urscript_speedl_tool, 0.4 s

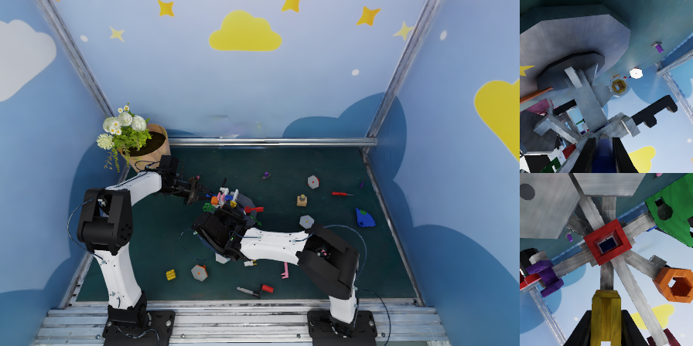R -91 711 446, 4 34 94, -85 -49 21, 22. L -181 775 523, 85 51 9, 17 -44 88, 17. Camera 889, 0 77 63, 100 0 0

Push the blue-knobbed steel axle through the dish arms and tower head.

speedl(in_tool([-0.001, 0.000, 0.000, 0.00, 0.00, -0.01]), a=5) # right
rq_move(255) # right
speedl(in_tool([-0.002, -0.001, 0.002, 0.01, -0.01, -0.01]), a=5) # left
rq_move(255) # left
